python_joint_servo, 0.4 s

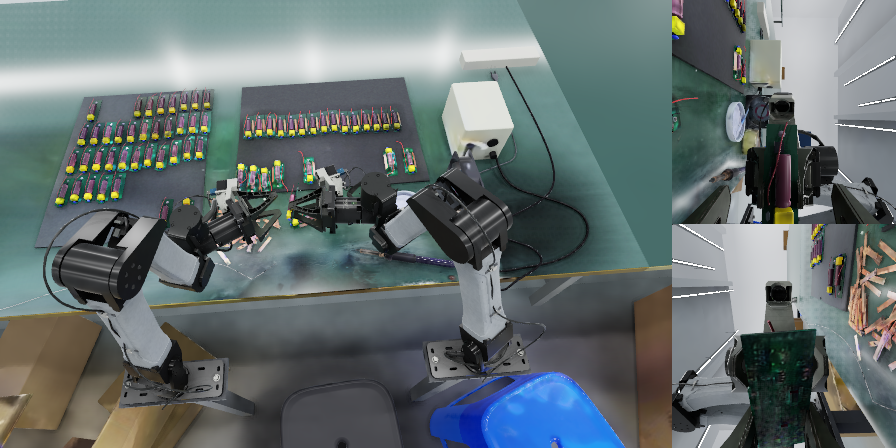R joints 33 118 45 71 -51 89, 312 45 141, 11 99 -2, -1 -2 -100, 30. L joints -16 106 23 82 46 -90, 327 90 143, 47 -88 -2, 2 -1 100, 68. Camera -134 -18 870, 48 -3 -87, -8 -100 -1
right.servo_j([0.569, 2.068, 0.793, 1.243, -0.889, 1.557])
right.gripper.move(0.030)
left.servo_j([-0.278, 1.859, 0.407, 1.431, 0.803, -1.574])
left.gripper.move(0.068)

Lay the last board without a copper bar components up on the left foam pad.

right.servo_j([0.586, 2.069, 0.803, 1.229, -0.874, 1.567])
right.gripper.move(0.018)
left.gripper.move(0.069)
